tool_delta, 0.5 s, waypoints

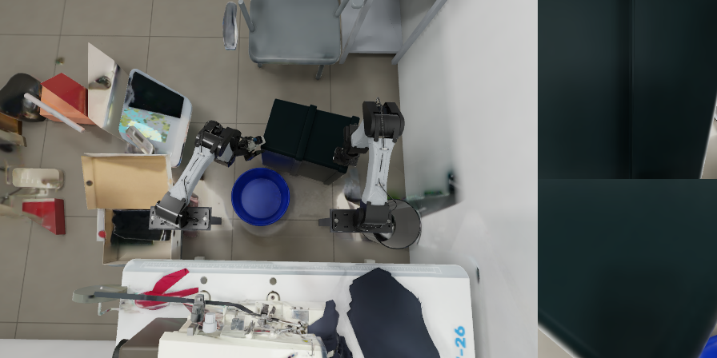R -41 1330 374, 79 56 26, 32 -1 -95, 50. L 336 1263 288, 4 100 -2, 96 -4 -28, 0. Camera 1705, 0 99 16, 100 0 0

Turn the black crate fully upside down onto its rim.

R493506501499499499489 L493504513498498499500
